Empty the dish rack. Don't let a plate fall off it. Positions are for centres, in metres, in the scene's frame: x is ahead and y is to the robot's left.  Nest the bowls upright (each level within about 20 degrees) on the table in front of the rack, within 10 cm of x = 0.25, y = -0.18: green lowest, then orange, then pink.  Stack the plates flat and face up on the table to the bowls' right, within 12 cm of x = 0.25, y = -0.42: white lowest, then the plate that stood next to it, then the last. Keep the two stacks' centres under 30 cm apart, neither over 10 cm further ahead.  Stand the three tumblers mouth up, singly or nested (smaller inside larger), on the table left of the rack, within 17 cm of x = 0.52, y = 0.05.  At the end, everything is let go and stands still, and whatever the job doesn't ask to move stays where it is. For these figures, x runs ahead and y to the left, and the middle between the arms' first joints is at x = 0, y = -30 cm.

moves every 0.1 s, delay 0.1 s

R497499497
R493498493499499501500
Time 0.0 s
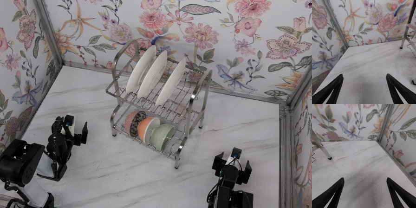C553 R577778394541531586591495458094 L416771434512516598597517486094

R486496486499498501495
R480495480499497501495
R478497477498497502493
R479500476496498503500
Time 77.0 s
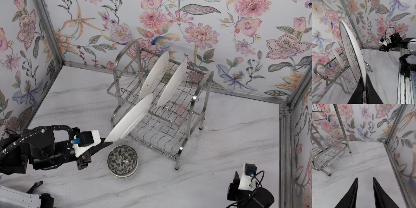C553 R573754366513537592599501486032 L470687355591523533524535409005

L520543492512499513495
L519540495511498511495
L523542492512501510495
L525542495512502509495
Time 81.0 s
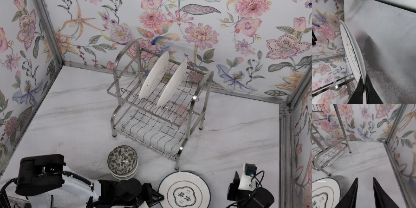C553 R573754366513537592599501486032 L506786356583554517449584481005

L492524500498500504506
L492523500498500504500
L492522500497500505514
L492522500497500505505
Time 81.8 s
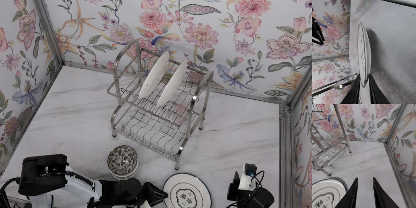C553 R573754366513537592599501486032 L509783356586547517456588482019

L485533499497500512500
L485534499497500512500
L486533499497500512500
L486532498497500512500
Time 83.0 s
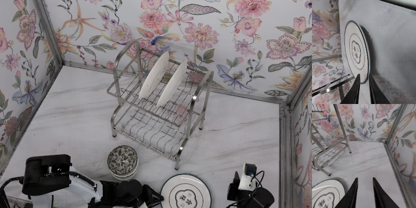C553 R573754366513537592599501486032 L505791356581557516447582479019

L495498498
L490497497
L481492494
L476483493
L479468494497496494509
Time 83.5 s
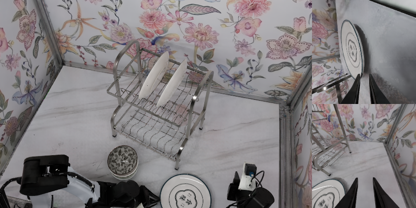C553 R573754366513537592599501486032 L499791355580558516446581478019

L484460496492493493509
L486454504487489491510
L485453511484487491506
L479456520482486492500
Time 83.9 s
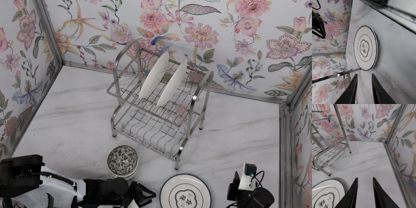C553 R573754366513537592599501486032 L496775355586548516459585467033

L474458528480486492500
L472459530479487492500
L472458528478488491500
L474457526478490491500
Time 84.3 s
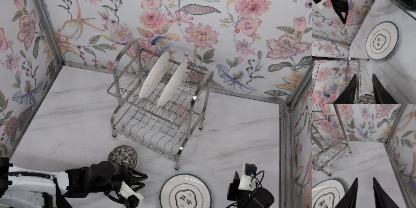C553 R573754366513537592599501486032 L488761367588541524477581445033

L476453526478490490500
L476448526478491488500
L476448524478491488500
L475449524478491488500
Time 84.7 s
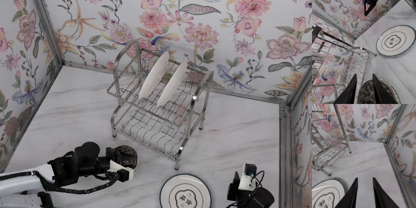C553 R573754366513537592599501486032 L479746379589535531497569428033

L476450523478492488500
L476450523479492487500
L476449522479492487500
L476448521479492487500
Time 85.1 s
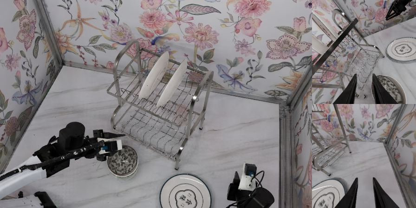C553 R573754366513537592599501486032 L471731391588530537518553417033

L476446522479492486500
L482450523479492487500
L488457524478493488500
L506464524479494489500
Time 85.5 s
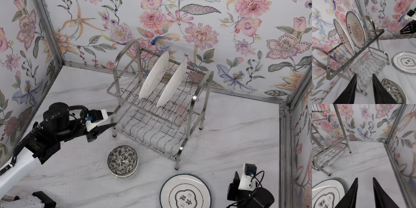C553 R573754366513537592599501486032 L464714402586524544536533413033

L520467525481494489500
L526475519486495492500
L524482514490495494500
L517485510495495496500
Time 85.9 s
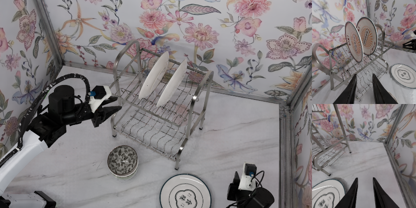C553 R573754366513537592599501486032 L471708409587524544542514410033

L512484510498495497500
L510483509500496497500
L508483508501496498500
L508484506501497498500
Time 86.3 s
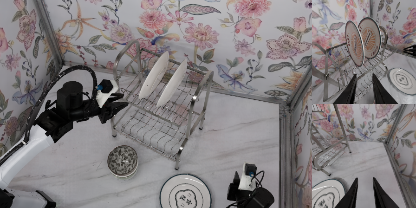C553 R573754366513537592599501486032 L475707412586525545545509411033

L508484505502497498500
L507485505502497498500
L507485505502497498500
L505485504503498498500
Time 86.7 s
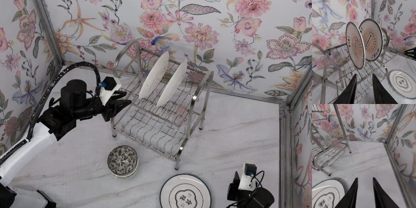C553 R573754366513537592599501486032 L478706413585526546546506412033

L503485503504499498500
L501486501504499499500
L501485501504499499500
L501485501504499499500
L501486501504499499500
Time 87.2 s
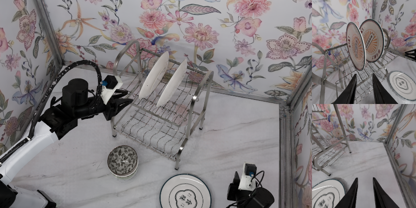C553 R573754366513537592599501486032 L478705414585525547547506412033

L501490500503499499500
L501495500
hold
hold
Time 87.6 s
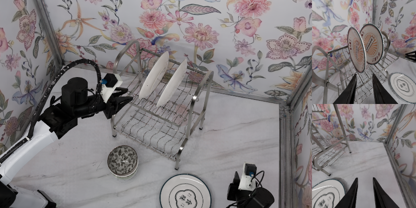C553 R573754366513537592599501486032 L478703414585523548548507412033

hold
hold
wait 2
L506501502501500501500
L511503505
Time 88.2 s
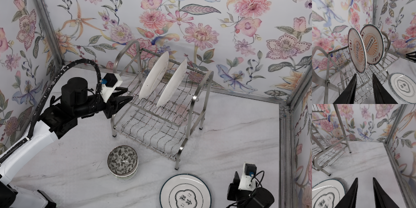C553 R573754366513537592599501486032 L479702414584523548548508413033

L520506509502499501500
L526508513502498501500
L527507515502497501500
L524503517503497500500
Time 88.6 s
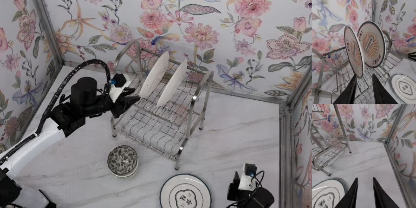C553 R573754366513537592599501486032 L487706416584525548547509412033

L516499515503497499500
L512497512503498499500
L506495507502498498500
L503495504
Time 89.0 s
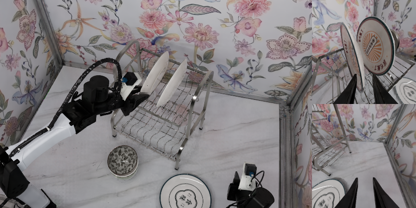C553 R573754366513537592599501486032 L492707420583525550549510413033

L499496501
L498497500
L498497499500500499466
L498498499500500499466
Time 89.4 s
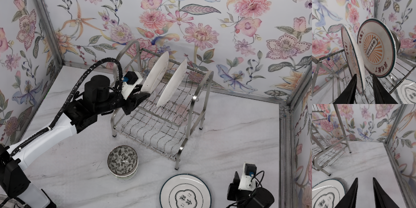C553 R573754366513537592599501486032 L492707420583524551549511414014

L498498499500500499486
L498498499500500499495
L498498499500500499495
L498498499500500499495
L498496498
L498494497
L497488495
L497483494
L498474492
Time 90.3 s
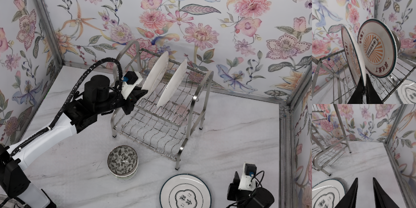C553 R573754366513537592599501486032 L492707420583525551550511414005

L499466491
L502454491
L506444491504501497495
L508434491506501495495
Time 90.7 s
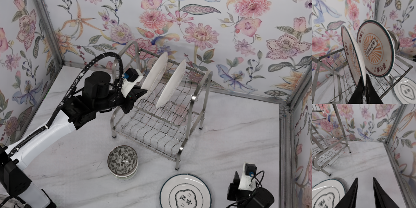C553 R573754366513537592599501486032 L492703419581532549549508413005

L507428491508501494495
L503440495508500493495
L499456498508499493495
L498471500506498494495
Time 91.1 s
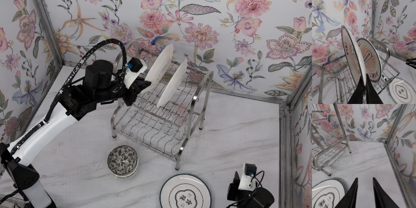C553 R573754366513537592599501486032 L495690416582530548548509413005

L499477501506499495495
L500474501507499493495
L500468501509500492495
L500466500509500491495
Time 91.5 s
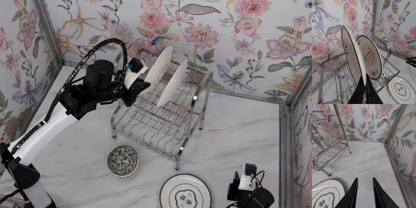C553 R573754366513537592599501486032 L494693417581535548549508413005

L500466500509500491495
L500470500509500492495
L500477500507500494495
L500484499505500496495
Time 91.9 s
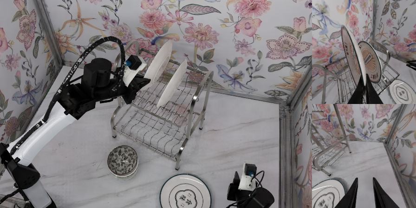C553 R573754366513537592599501486032 L495687417582528550549509414005

L499489499503500497495
L499493498
L498496498
L498498498
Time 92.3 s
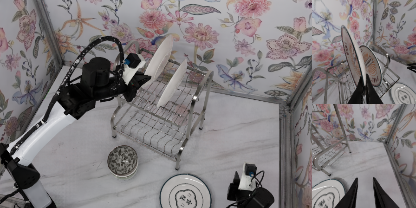C553 R573754366513537592599501486032 L495685417583524551550510414005

L498499498
L498500498
L498500498
L498500498
L499502500
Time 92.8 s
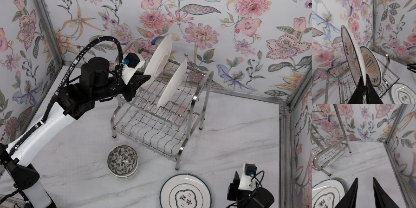C553 R573754366513537592599501486032 L494684417583523551550511414005

L501505501
L501506501
L501506501
L496506492
L491506482
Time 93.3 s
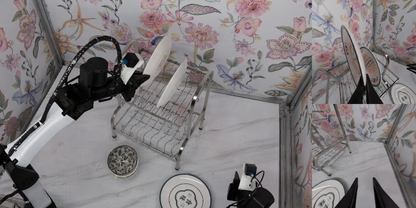C553 R573754366513537592599501486032 L494683416583523551550511414005

L484505470
L479501462
L476499460
L482502474
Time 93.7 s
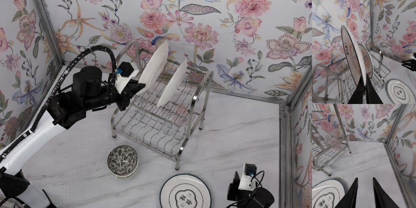C553 R573754366513537592599501486032 L489683404584522549548512413005

L484508477498498502495
L486516478496497504495
L485523472495497506495
L489522479494498505495
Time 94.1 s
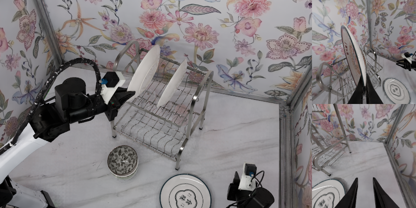C553 R573754366513537592599501486032 L483680394585519550548513413005

L489520477496498505495
L489520476498498506495
L490523474498498508495
L495526469500501510495
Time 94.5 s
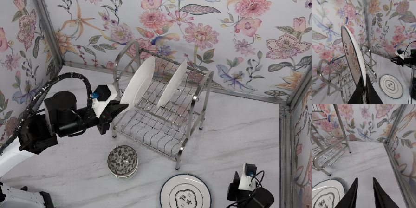C553 R573754366513537592599501486032 L478680382586518547545514412005

L500528468503501511495
L503531475504500512495
L506534475506500514495
L508534475508500515495
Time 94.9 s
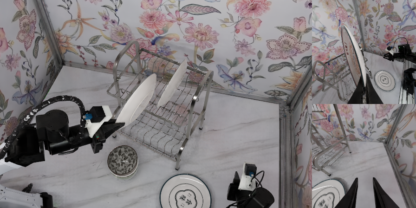C553 R573754366513537592599501486032 L477682368589518542538520410005

L508532479508499515495
L508533476509500516495
L508534476511500516495
L508535481511499515495
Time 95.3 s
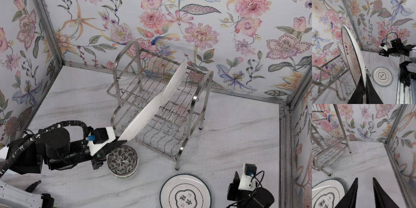C553 R573754366513537592599501486032 L479685357590520538531530410005

L511544482512500517495
L514549486514500517495
L513545491513499515495
L516546493513501513495
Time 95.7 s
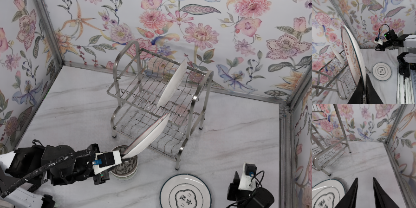C553 R573754366513537592599501486032 L482695348590527534520544412005

L518546497513502511495
L520549498513502511495
L521552497514504512495
L522551496513505511495
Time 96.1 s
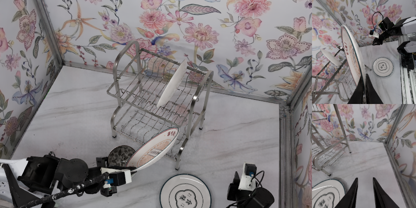C553 R573754366513537592599501486032 L486708347589531533512555417005

L524551494513506511495
L520541495509505509495
L521543495510505510495
L521546495510506510495
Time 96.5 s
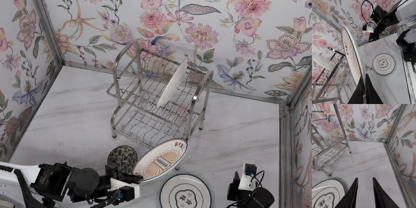C553 R573754366513537592599501486032 L490718345589533531503564423005

L523554494511506512495
L519548495509505511495
L518550497509505512495
L518549499510506511495
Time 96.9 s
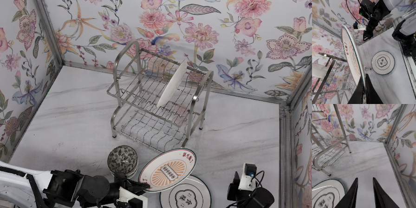C553 R573754366513537592599501486032 L495729342589537528493571430005

L519552500511506511495
L519559504513507513495
L517562507514508514495
L514556509513508513495
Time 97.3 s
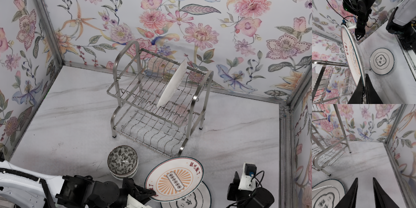C553 R573754366513537592599501486032 L499741342588541525481578440005

L513554511513508512495
L513553512513509512495
L512550511512508511495
L510553512512509512495
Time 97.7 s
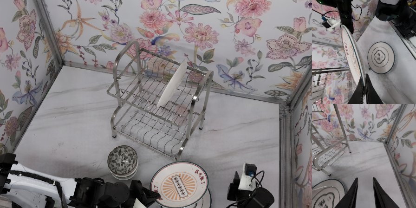C553 R573754366513537592599501486032 L503754346586546524469583453005

L509555512513509513495
L508552512512509512495
L508555512512508513495
L507557512511509513495
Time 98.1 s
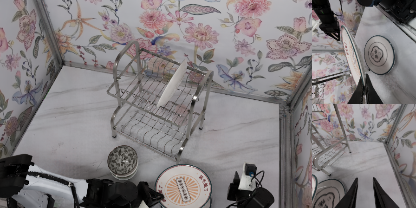C553 R573754366513537592599501486032 L506766349583551522457585468005

L506551510509507511495
L502550509507506510495
L500546507505504508495
L499543506504503507495
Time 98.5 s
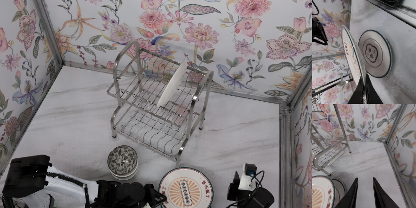C553 R573754366513537592599501486032 L508777352581554522449584480005

L498536505502502506495
L496533504500500505495
L495531504499499504495
L495532504498499504495
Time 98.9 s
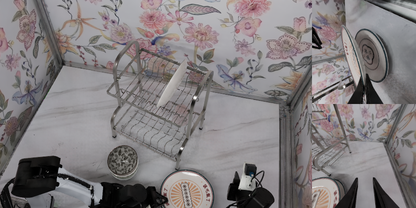C553 R573754366513537592599501486032 L510781352582554522449584485005

L493534504497498505495
L492534504497498506495
L492532503497498506495
L492529503497498506506
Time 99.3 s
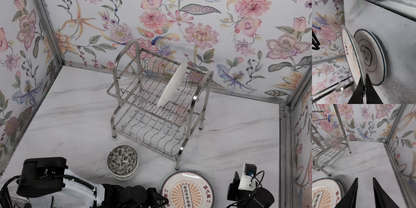C553 R573754366513537592599501486032 L510784352582553522449585485005

L491527503497498506500
L491525503497498506514
L492523504497498506505
L490526504497498508510
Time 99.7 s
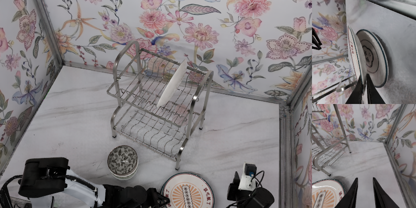C553 R573754366513537592599501486032 L511783352584550521452587486015

L488530504497498511505
L487533504497498512505
L486534504497498512500
L486534504497498512500
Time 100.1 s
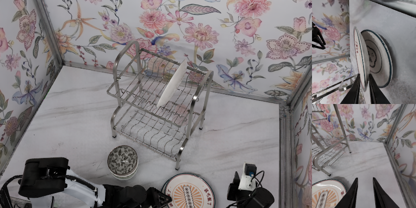C553 R573754366513537592599501486032 L512782352585548522454588486019

L486534504497498512500
L486534504496498512500
L486533503496498512500
L487531502497498512500
L489524499498499509500
L491516498498500507500
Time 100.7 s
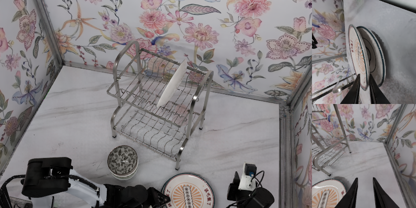C553 R573754366513537592599501486032 L510788354581555522448584483019

L494509498499500504500
L496505498
L498502499
L498501499
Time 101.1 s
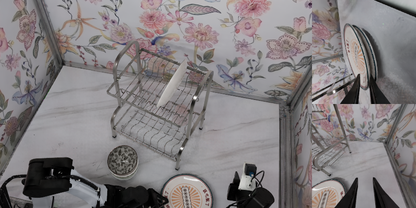C553 R573754366513537592599501486032 L509789353579557522446582482019

L498501499
L498501499
hold
hold
hold
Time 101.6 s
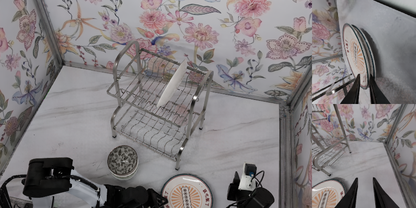C553 R573754366513537592599501486032 L508790353579558522445582482019

L495498498
L490496497
L480492494
L472489492499499500500
L475477493495496497509
L483465497491493494509
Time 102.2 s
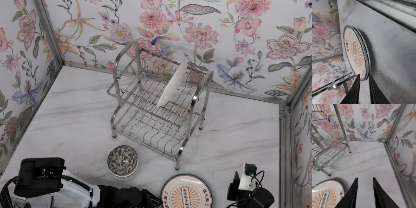C553 R573754366513537592599501486032 L502786351580556520447582481023

L488457505487489491510
L487457511483487491506
L483460520481485492500
L481461527480485492500
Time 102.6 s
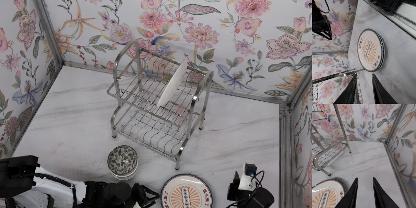C553 R573754366513537592599501486032 L499770353585547522461585465033

L481460530479485491500
L482458528478487490500
L484456526478488490500
L485452526478489489500
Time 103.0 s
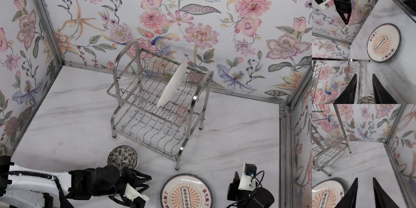C553 R573754366513537592599501486032 L493757364587542528479580443033

L485451525478489488500
L484453525478489488500
L484454524478490488500
L484454524477490488500
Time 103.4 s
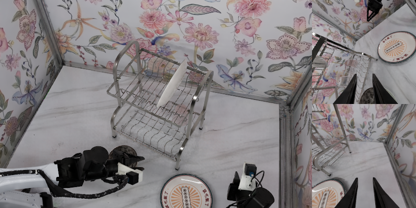C553 R573754366513537592599501486032 L487741374588535533500569427033

L484452525477490487500
L483451524478490487500
L483451524478490487500
L483451523478490487500
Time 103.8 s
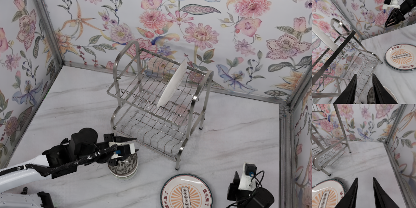C553 R573754366513537592599501486032 L482726384587529539520551416033

L487453524478490487500
L492456524478491487500
L510464526479492489500
L524472529480492491500
